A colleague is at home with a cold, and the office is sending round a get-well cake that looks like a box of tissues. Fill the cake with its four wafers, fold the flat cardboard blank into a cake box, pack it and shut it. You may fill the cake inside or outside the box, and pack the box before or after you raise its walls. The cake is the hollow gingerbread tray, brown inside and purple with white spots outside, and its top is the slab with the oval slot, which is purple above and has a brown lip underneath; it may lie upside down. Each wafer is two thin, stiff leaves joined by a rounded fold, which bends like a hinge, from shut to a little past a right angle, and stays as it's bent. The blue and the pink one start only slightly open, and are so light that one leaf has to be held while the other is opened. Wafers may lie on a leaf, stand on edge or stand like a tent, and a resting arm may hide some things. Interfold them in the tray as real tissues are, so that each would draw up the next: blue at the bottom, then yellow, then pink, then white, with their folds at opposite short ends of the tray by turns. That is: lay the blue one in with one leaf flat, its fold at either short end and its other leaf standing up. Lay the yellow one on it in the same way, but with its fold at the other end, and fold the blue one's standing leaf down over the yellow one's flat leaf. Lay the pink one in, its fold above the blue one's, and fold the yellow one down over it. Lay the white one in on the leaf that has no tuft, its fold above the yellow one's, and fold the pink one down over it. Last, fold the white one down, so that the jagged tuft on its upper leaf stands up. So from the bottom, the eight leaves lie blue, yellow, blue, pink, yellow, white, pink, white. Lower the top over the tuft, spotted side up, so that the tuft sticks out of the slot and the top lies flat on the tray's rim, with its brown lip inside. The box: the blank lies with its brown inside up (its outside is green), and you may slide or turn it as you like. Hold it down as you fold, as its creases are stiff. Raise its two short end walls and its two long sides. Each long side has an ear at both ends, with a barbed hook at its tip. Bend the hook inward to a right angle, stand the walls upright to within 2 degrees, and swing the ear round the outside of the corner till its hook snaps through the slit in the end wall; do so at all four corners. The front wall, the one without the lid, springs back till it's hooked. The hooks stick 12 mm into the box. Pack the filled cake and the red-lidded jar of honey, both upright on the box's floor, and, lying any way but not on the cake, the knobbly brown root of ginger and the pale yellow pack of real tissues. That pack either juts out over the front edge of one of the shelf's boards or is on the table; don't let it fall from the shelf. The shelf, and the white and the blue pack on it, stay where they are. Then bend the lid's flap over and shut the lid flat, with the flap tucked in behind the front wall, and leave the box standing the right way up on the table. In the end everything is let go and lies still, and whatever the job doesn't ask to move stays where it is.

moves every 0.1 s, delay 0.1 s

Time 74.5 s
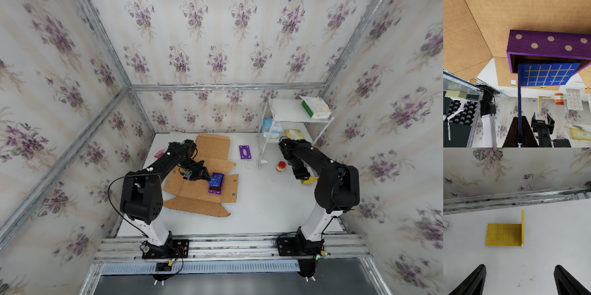C550 R615669348569572492488501401075 L486668337563575481519508598003

R502502495497500498500 L500495499504501502500
R501502495497501499500 L500495498504501502500
R501502495 L500495498504501501500
R501503495 L500497499
R501502496
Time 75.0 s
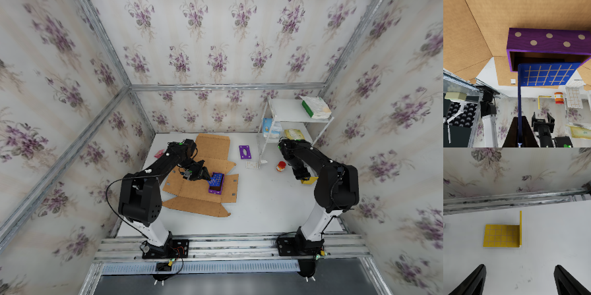C550 R615669347569571491488499401075 L486667337563576483520505598003

R501502497
R501502497
R501502497
R501502497
R501502497
R501501497
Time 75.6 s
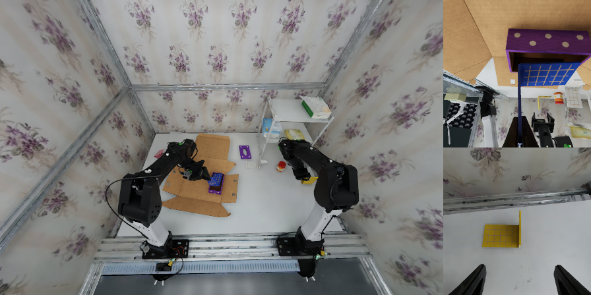C550 R615669347569571490487498401075 L485667337562576484520505598003

R501500498
hold
L500503500
L500506500
L500508500
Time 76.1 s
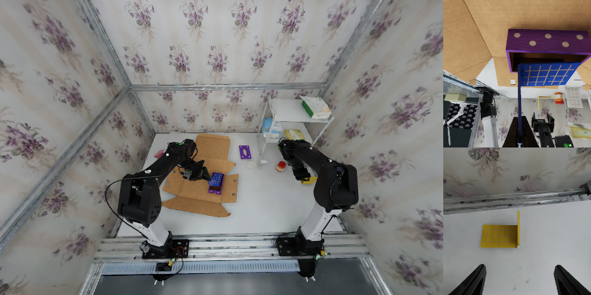C550 R615669346569571489487497401075 L485667337562577484520505598003

L500509501
L500509502
L501510502
L499508503
L498507503
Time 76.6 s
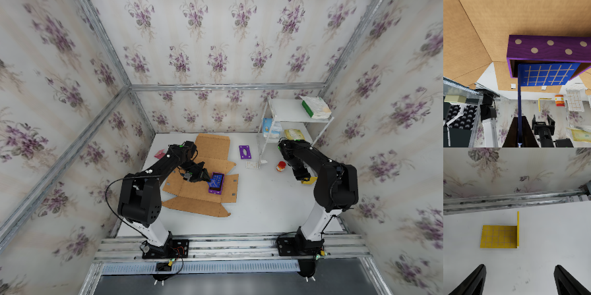C550 R616669346570571489487497401075 L485670336562577484520504598003

L500506506502500502500
L502508507505500504500
L503508507506500506500
L505508506506499507500
L504506505506498508500
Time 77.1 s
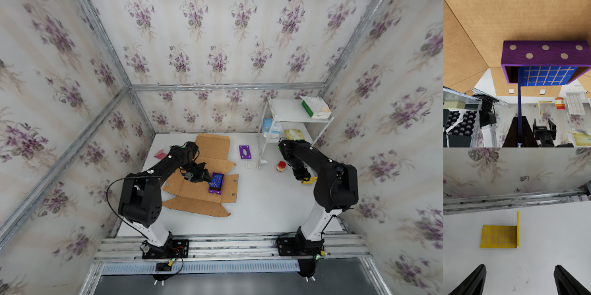C550 R616669346570571489487497401075 L486672337559580487521501598003

L503506504506497509500
L503508503507497510500
L504510502507496510500
L504511502507496510500
L504511503506496510500
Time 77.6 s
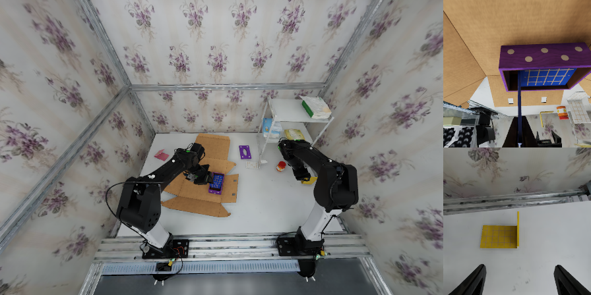C550 R616669346570571489487497401075 L489675336550586493521496598003

L504510504505496508500
L504510503504497507500
L502508502503497505500
L500506501501497504500
L498504499500498503500
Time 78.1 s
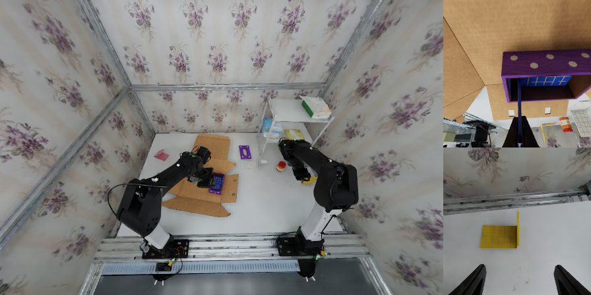C550 R616669346570571489487497401075 L490679335542591497521494598003

L497503497499498503500
L496504495498499503500
L497503496498499502500
L497502497
L497502498
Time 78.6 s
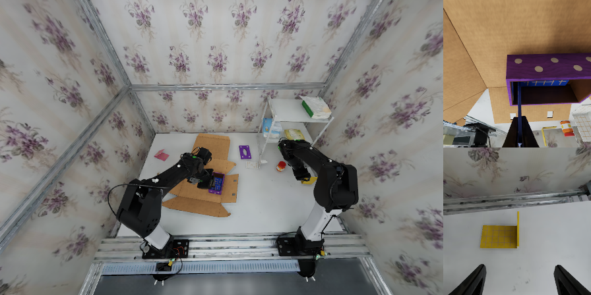C550 R616669346570571489487497401075 L490680334540592497520495598003

L497502498
L497502498
L497502498
L497502498
L497502498
L497502498
L497502498
L498501497
L499501497
L499501498
L499501499
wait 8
L499501499500500500514
L499501499500500500514
L500501500500500500510
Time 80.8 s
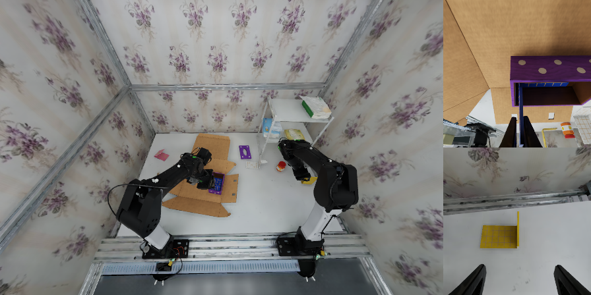C550 R616669346570571489487497401075 L489681332538592495519498598016

L503498504
L504497506
L503497506503500499500
L503497507503500498500
L504497507503500498500
L502486507503500498500
L500475507503500498500
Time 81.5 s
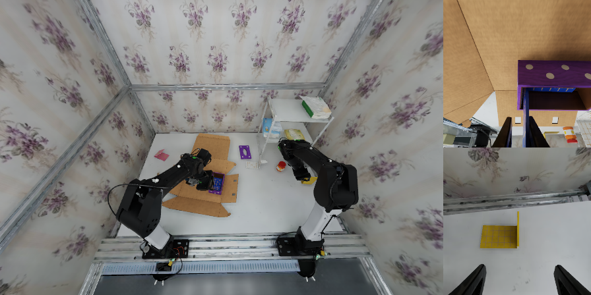C550 R616669346570571489487497401075 L488681331537593493519499598017

L499468508504501498500
L499463510505501497500
L498470509505501497500
L499478507504501498500
L501485506504502498500
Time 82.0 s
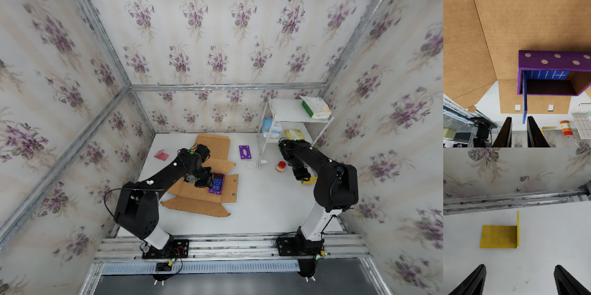C550 R616669346570571489487497401075 L487673331537593493518500598017

L502488508505502497500
L503489509506502497500
L504489511506502497500
L504489511506502497500
L504489511506502497500
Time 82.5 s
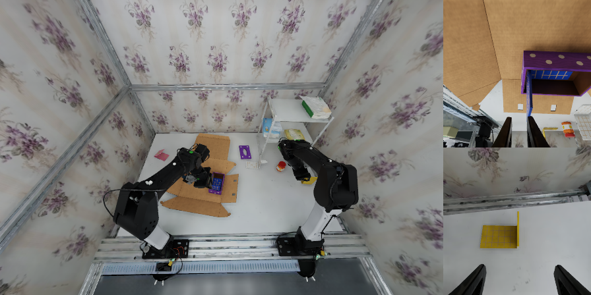C550 R616669346570571489487497401075 L486672330536593491518503598017

L504490512507502496500
L505490512507502496500
L505490512507502496500
L505490512507501496500
L505490512507501496500
L505490512507501496500
L505490512507502496500
L505491512506502496500
L505491512506501497500
L505491512506501497500
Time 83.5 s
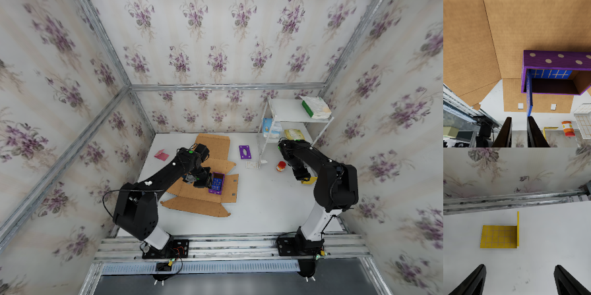C550 R616669346570571489487497401075 L486672330536593492518502598017

L505492511506501497500
L504492510505501497500
L504492510505501497500
R509508500 L504492510505501497500
R518516499 L505492510505501497500
R522522499 L504493510505501497500
R522521502502498499500 L504493509505501497500
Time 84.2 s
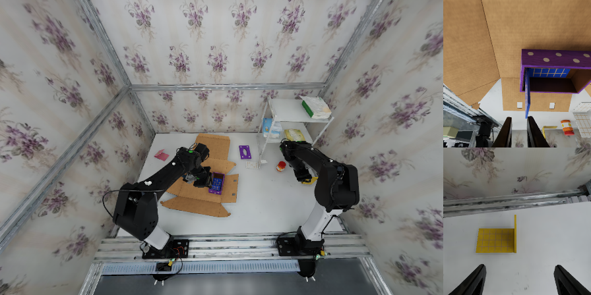C550 R620673344569571485484495401075 L487671331536593493518501598017

R518518507503496499500 L504495508504501497500
R516516509504496499500 L504495508504501497500
R513510509504497499500 L504495508504501497500
R510507509504497499500 L504495507504501498500
R505503508503497499500 L504495507504501498500
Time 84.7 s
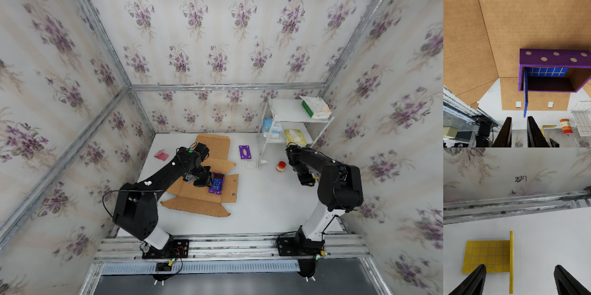C550 R626679343569571486485495401075 L487671331536593493518500598017

R503502506503497499500 L503495506503501498500
R501500505502498499500 L503495506503501498500
R501500504 L503496505503501498500
R501498505 L503496504503501498500
R501498505 L503497504502501498500
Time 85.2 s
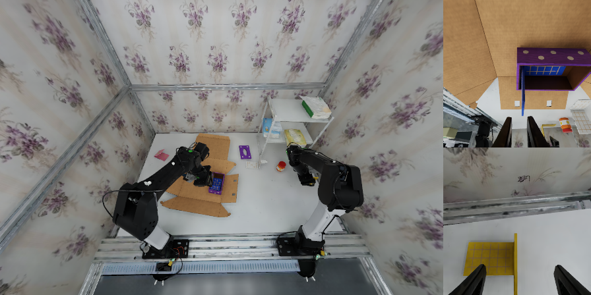C550 R626680344569571487486496401075 L487671332537593494519499598017

R501498505 L503497504
R501498505 L503497504
R501498505 L503497504
R501499504 L503497504
R501499504 L502497503
R500499502 L502498502
L501499501
hold
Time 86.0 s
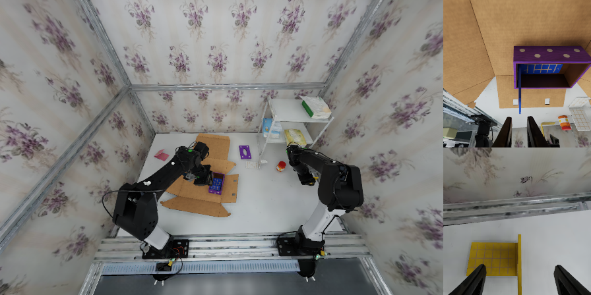C550 R627680345570571489487498401075 L487670333538592495519497598017

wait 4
R500499500501500500495 L495497504502504503509
R500499500500500500495 L489494507504507506509
R500499500500500500490 L479492510505512511505
R500499499500500500490 L470496510505516517500
R500499499500500500490 L463501510504519521500
R500499499500500500490 L460505508503521523500
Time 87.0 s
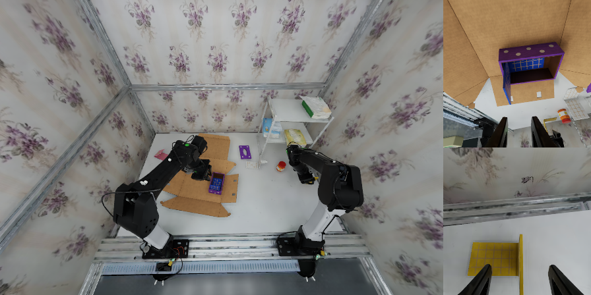C550 R627680345570571489487498401061 L484664338534594501530488595025

R497484499500500500490 L459506508503521524500
R495468499500500500490 L459506508503522524500
R485451501501494500490 L459506509503522524500
R476439502503489499490 L458507510504522524500
R467445501504482499490 L458508512504522524500
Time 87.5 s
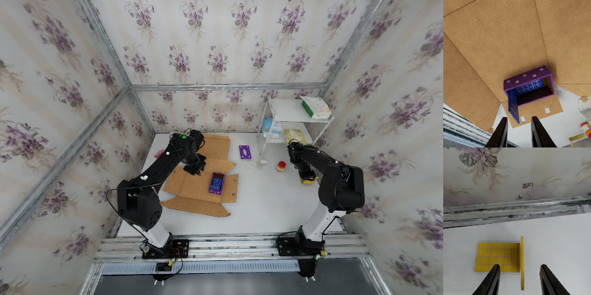C550 R625673346570571491489499401043 L472661344514599506555487583026

R464456500503477498490 L459508513504522524500
R466469500502476498490 L459507515505522524500
R467478501501475497490 L460507517505522524500
R467484505502474497490 L460507519506522524500
R466486508504474497490 L461507520507522524500
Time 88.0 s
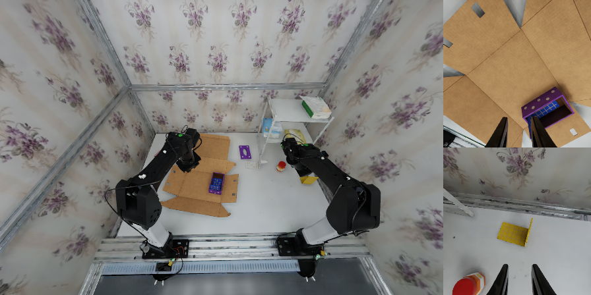C550 R610657347570568519522504403022 L458661350493599515577496563026

R465487510505474498490 L460508519507522524500
R465488512506474498491 L460506519508522524500
R464490513507473498492 L461500520509522523500
R463492513507473499494 L462496522511522523500
R462493514508473499495 L463495523511522523500
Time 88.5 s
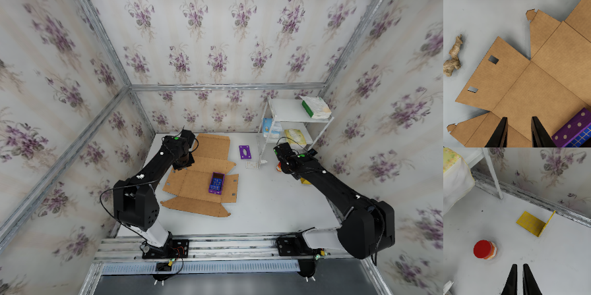C550 R597655348562565544554506416003 L445664356477594527591511541026

R460493515508473500500 L463496523511522523500
R458495515508472501500 L463496524511522523500
R456495515508471502500 L464495525511522522500
R455494515508470503500 L465493526512522522500
R453493516508470503500 L466492527512522522500
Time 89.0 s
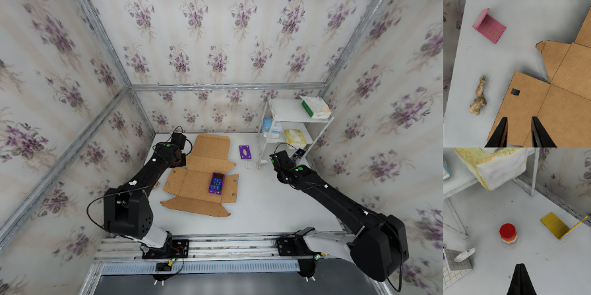C550 R585655350547560565578506438000 L432664362468584543595527518026

R451491516509470503500 L467492527513522522500
R450491516509469503500 L468491528513522522500
R450490515509468503500 L469492529513522522500
R449489515509468504500 L471493530514522521500
R448487514510468504500 L473496530514523521500
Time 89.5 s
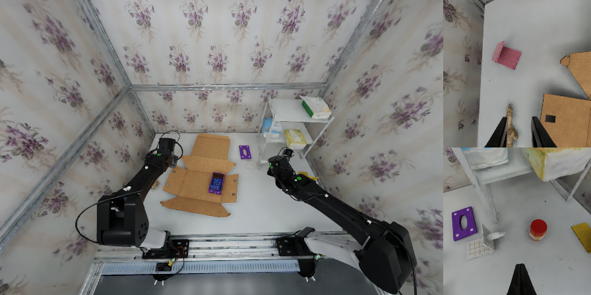C550 R573656353526557578593506464000 L420666368464573558590544499026

R446486513510467504500 L474498530514524520500
R446485512510467504500 L475500531515524520500
R445484511510466504500 L476503532515525520500
R444483510511466504500 L479512530514524519500
R444485509510465504500 L481518528512523518500
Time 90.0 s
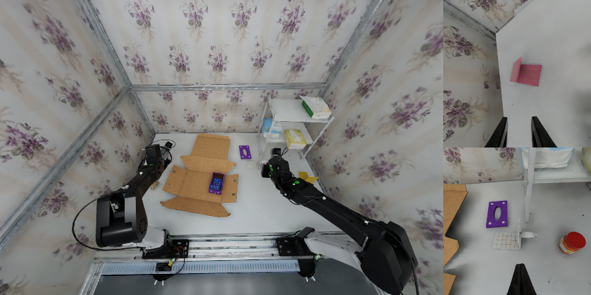C550 R560656356499553585600506497000 L407669375467559574576563483026

R443487508510465504500 L486517525512521517500
R443488507509465503500 L489513524512519515500
R444487506510465503500 L493508520511516513500
R445485505510465503500 L495506516510513510500
R445482505511465504500 L498504511508510508500
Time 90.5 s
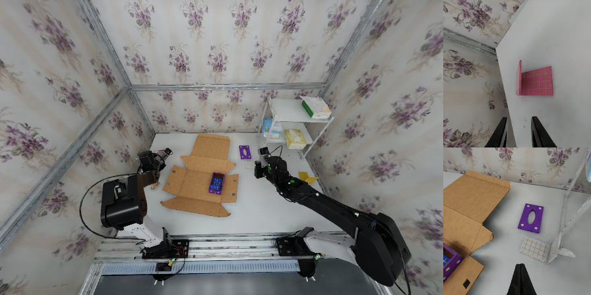C550 R543657359467550580593504536000 L399678383477548585560576474026

R445478505512465505500 L500504508507507505500
R445473506513466506500 L502504505505505503500
R446471506513466506500 L503504503503503502500
R446471505513465506500 L503506500
R448473504512465505500 L502507500
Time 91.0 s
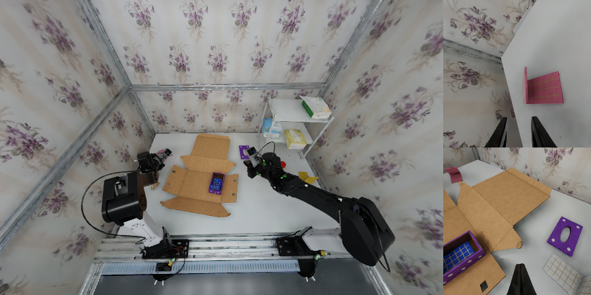C550 R529658360445548568578501563000 L399677385480543588555580474026

R449476502512465505500 L502507499
R450477500512465505500 L502508499
R451480498511465505500 L502508499
R453481497510466504500 L502508499
R458488493509468504500 L502508499
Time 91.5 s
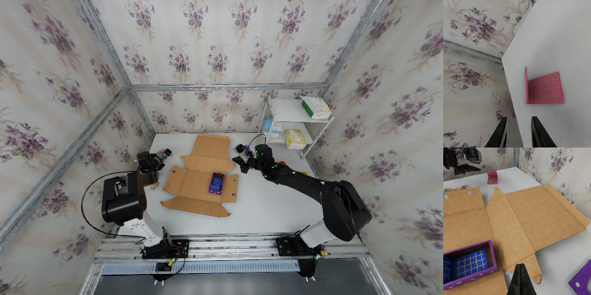C550 R514656364424544549552495585000 L399677385480543588554580474026

R462496489507470504500 L502508499
R472509483505477504500 L502507499
R480515480503483504500 L501504500
R486512477503488505500
R486508474503490506500
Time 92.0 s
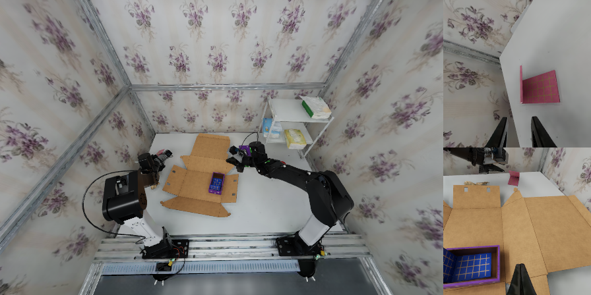C550 R506661363416543534533491594000 L399679385480542588554580474026

R487502478503492506500
R487494483504493507500
R489487490505494507500
R490484493505494507500
R491483495504495506500
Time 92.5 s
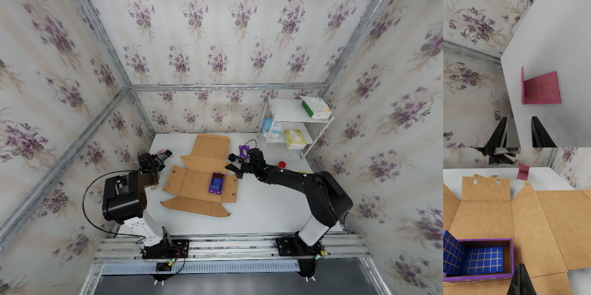C550 R505667357415543531530491595000 L399679385480542589554580474026

R491484494504495506500
R491485494503495506500
R491485494503495506500
R491485494503495506500
R491485494503495506500
R491485494503494506500
R491485493503495506500
R491485493503495506500
R491486493503494506500
R492486494503495506500
R492486494502495506500
